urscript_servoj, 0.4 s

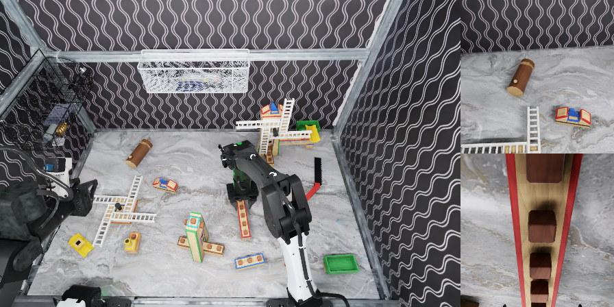R joints 26 125 104 -83 -4 17, 321 -139 71, -27 -3 -96, 13 -99 0, 45. L joints 1 42 62 -45 1 0, 251 280 338, 90 -9 -43, -9 -100 1, 45. Camera -101 -108 914, 62 1 -79, 1 -100 -1
servoj([0.4482, 2.1749, 1.8064, -1.4465, -0.0739, 0.3022]) # right
rq_move(134) # right
servoj([0.0208, 0.7251, 1.0753, -0.7861, 0.0163, 0.0030]) # left
rq_move(133) # left

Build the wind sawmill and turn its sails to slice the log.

servoj([0.4608, 2.1570, 1.6721, -1.3314, -0.0762, 0.3128]) # right
rq_move(132) # right
rq_move(132) # left
